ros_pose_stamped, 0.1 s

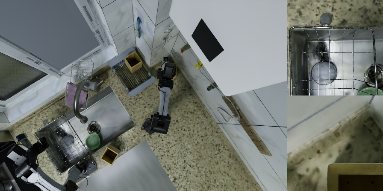R 270 -542 131, 48 -31 -82, -54 -84 0, 40. L 280 349 300, 47 -2 -88, -2 -100 2, 95. Camera 64 -240 1510, 9 -6 -99, -54 -84 0
right_pose: {position: {x: 0.2702, y: -0.5425, z: 0.1311}, orientation: {x: 0.915, y: -0.270, z: 0.286, w: 0.087}}
right_gripper: {position: 0.0397}
left_pose: {position: {x: 0.2796, y: 0.3489, z: 0.3004}, orientation: {x: 0.970, y: -0.006, z: 0.241, w: 0.009}}
left_gripper: {position: 0.0946}

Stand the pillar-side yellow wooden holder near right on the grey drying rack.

right_pose: {position: {x: 0.2735, y: -0.5443, z: 0.1217}, orientation: {x: 0.915, y: -0.278, z: 0.280, w: 0.089}}
right_gripper: {position: 0.0401}
left_pose: {position: {x: 0.2795, y: 0.3489, z: 0.3005}, orientation: {x: 0.970, y: -0.006, z: 0.241, w: 0.009}}
